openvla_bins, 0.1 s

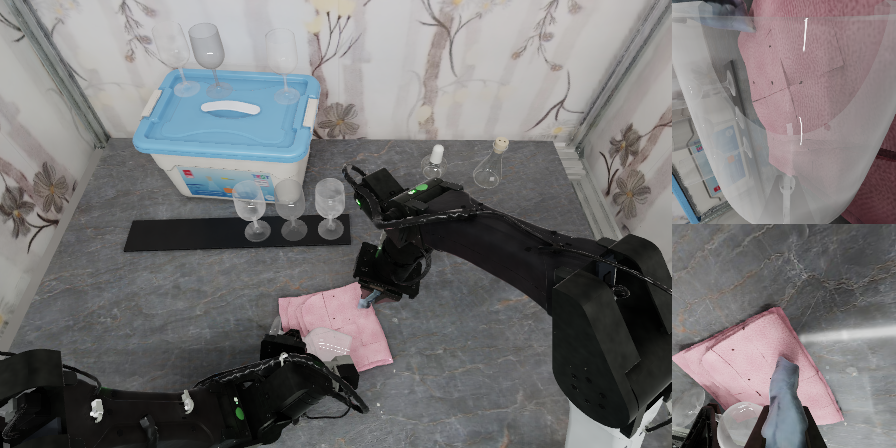R 61 120 704, -25 60 76, 94 34 4, 21. L -72 190 694, 12 -33 94, -13 93 35, 7. Camera 712, -1 -58 -81

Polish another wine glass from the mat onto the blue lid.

128 128 128 128 128 129 0 127 118 136 128 124 121 0
